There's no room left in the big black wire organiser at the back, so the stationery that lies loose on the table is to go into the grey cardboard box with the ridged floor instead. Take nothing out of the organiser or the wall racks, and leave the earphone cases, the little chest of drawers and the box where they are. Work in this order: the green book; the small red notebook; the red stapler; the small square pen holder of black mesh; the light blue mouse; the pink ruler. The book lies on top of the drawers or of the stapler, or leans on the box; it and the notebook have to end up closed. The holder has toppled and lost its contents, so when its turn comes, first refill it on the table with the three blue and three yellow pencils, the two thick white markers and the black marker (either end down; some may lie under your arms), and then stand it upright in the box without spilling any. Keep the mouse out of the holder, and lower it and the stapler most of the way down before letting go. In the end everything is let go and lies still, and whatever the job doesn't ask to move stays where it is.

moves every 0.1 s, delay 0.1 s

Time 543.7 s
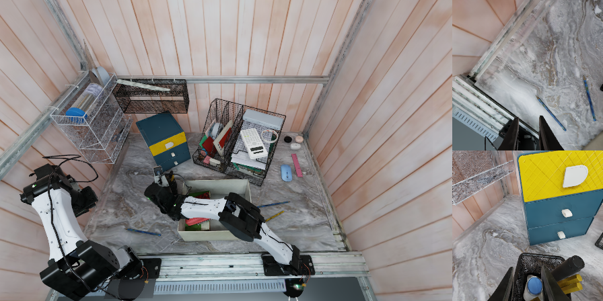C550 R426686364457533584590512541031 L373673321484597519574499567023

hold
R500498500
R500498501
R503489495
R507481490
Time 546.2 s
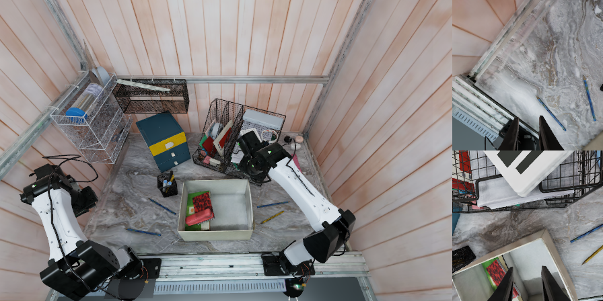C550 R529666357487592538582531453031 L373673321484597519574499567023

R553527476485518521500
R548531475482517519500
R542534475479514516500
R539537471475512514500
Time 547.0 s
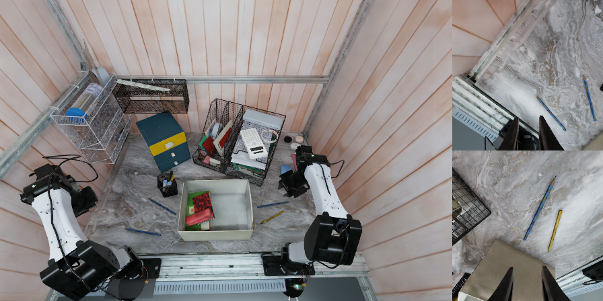C550 R565691346475597501545512412031 L373673321484597519574499567023

R512539473481499506500
R505530480488498505500
R501515487495498503500
R500506492498498502500
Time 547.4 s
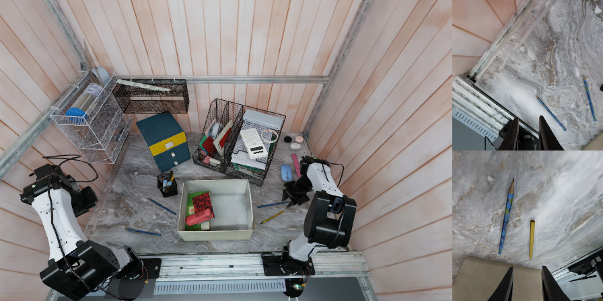C550 R568703341471594485544500410031 L373673321484597519574499567023

R500500494
R500499493498499502500
R499499492497499502500
R499499492497499502500
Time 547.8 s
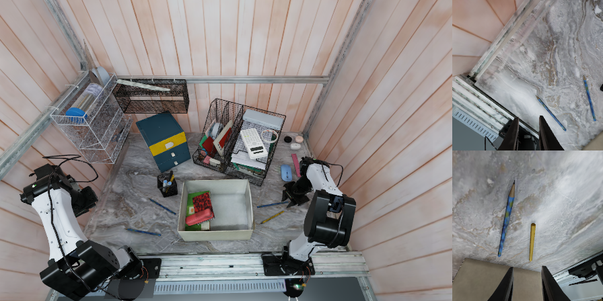C550 R568704341471595486545501411031 L373673321484597519574499567023

R499499492497500502500
R499499492497500502500
R498499493497500502500
R498499495
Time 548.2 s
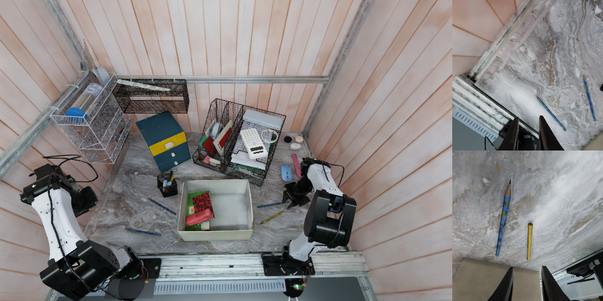C550 R568704339470594484545499411031 L373673321484597519574499567023

R498499498
hold
hold
hold
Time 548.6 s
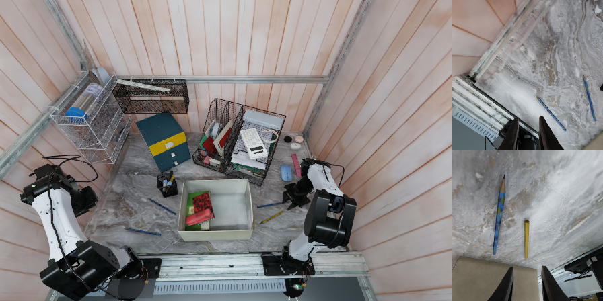C550 R568703339469594483546498411031 L373673321484597519574499567023

hold
R498511500
R496523500
R494534500
R494539505503501499500
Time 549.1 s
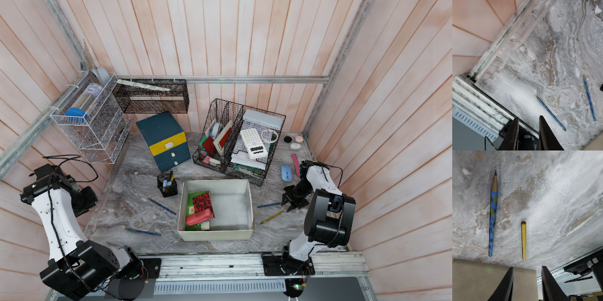C550 R567707336468593480546497411031 L373673321484597519574499567023

R495535509505501498500
R496530511506501498500
R498522513506501498500
R499517512506501498500
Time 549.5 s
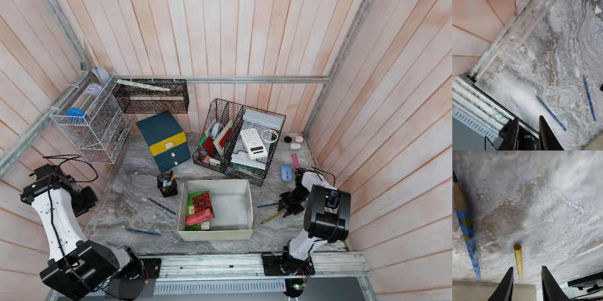C550 R565719335468593480546496411031 L373673321484597519574499567023

R500511511505501498500
R500506509504501498500
R500503508503501499500
R499502507503501499500
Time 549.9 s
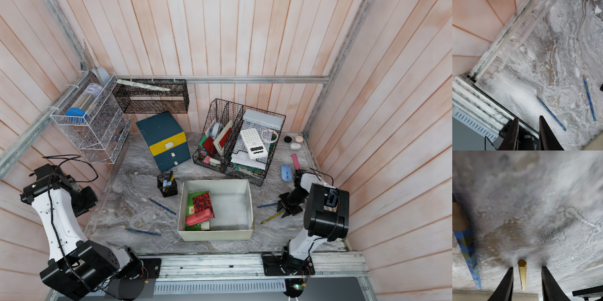C550 R565721336468593481545498411031 L373673321484597519574499567023

R499502507503500499500
R500503507503500499500
R499503507503500499500
R499502507503500499500
R499501504502500499469
R499500501500500500469
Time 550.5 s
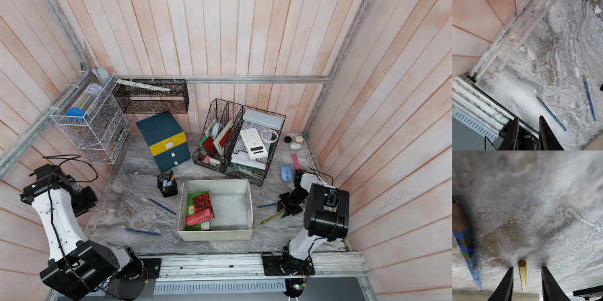C550 R565721336469593481545497411021 L373673321484597519574499567023

R500501502501500500488
R500501503501500500494
R500501502501500500494
R501501503501500500494
